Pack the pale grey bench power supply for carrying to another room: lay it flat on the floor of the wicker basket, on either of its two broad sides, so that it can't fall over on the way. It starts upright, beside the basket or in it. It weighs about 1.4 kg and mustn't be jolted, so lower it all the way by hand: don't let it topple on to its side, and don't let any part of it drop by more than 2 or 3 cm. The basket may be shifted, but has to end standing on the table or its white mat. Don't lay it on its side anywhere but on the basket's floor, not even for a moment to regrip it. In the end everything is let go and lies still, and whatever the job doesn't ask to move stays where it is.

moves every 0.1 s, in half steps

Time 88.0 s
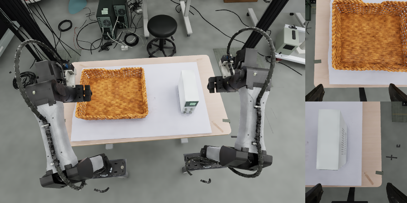C563 R563656347495589545600502506093 L412652337497588548600500507093

L484516519
L471534538
L459550557
L452554566
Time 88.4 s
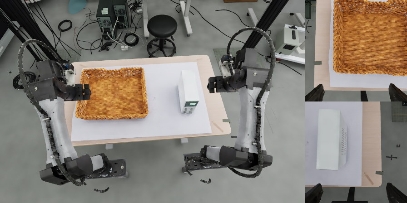C563 R563656347495589545600502506093 L408658342496589546600500508093

L456546567504504498500
L458542567504506496500
L460542567504506496500
L460544565504506496500
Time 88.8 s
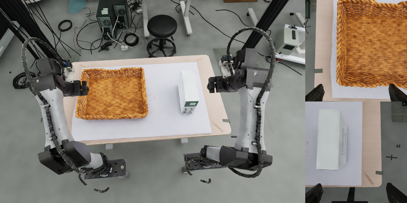C563 R563656347495589545600502506093 L400666352497589545600499509093

L463546563504504494495
L461548563504504494495
L463546561502504494500
L463550563501504492500
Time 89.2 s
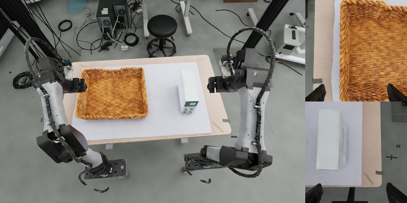C563 R563656347495589545600502506093 L394675360499590543600497509089

L462548565503504492500
L462538565505504492500
L462536565505504492495
L464536565505504492495
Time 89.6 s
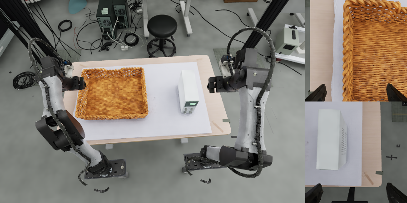C563 R563656347495589545600502506093 L389684368502591541599494509087

L467536559505504492500
L478526542503504492500
L485520535503504492495
L489516531504504494495
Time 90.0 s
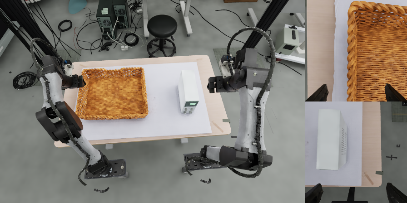C563 R563656347495589545600502506093 L385691375505592540599491510082

L492518529504504494500
L492520525502504494500
L492516521502502494500
L492510521502502496500
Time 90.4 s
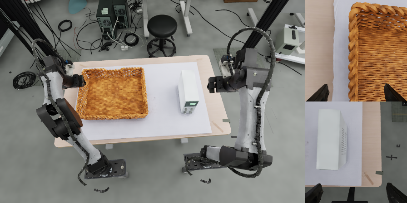C563 R563656347495589545600502506093 L383695379506592540599490509080

L495508518502502496500
L495508518502502494500
L495510518502502494500
L497510516502502494500
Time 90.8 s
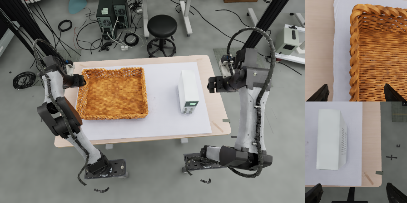C563 R563656347495589545600502506093 L383697381506592539599489509080

L497506512
L497500508
L497498508
L499498506
L498498506
L498498506
L499498506
L499498506
L499498506
L499498506
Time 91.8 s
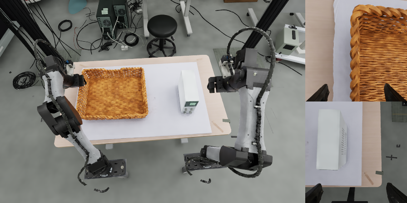C563 R563656347495589545600502506093 L383698381507592540599489509080

L499498506
L498498504
hold
hold
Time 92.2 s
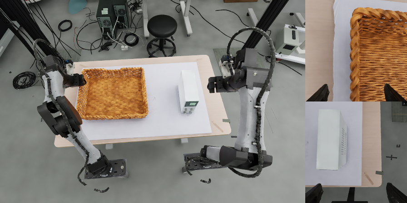C563 R563656347495589545600502506093 L382698382507591540599488509080

hold
hold
hold
L502502498
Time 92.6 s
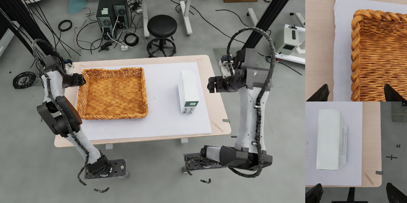C563 R563656347495589545600502506093 L382697382508591541599487509080

L504502496
L502502498
hold
hold
L501522508500500500495
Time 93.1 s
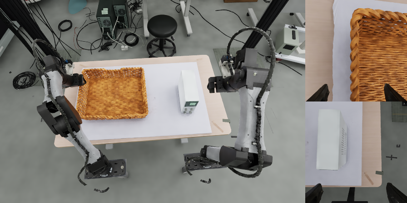C563 R563656347495589545600502506093 L382698382509591541599487508079

L503538516500500500495
L502542518500500500492
L506548519500500500490
L507544517500500500490
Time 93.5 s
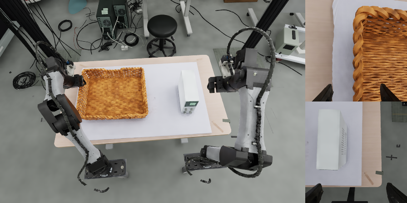C563 R563656347495589545600502506093 L381703384509591541599487508067

L507540517500500500490
L509534517500500500491
L511532515500500500494
L513528513500498500490
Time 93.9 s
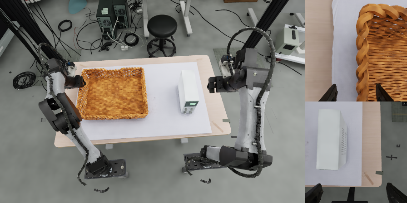C563 R563656347495589545600502506093 L381707386509591541599487508055

L513528511500498500490
L513528511498498500491
L511530509
L511526507
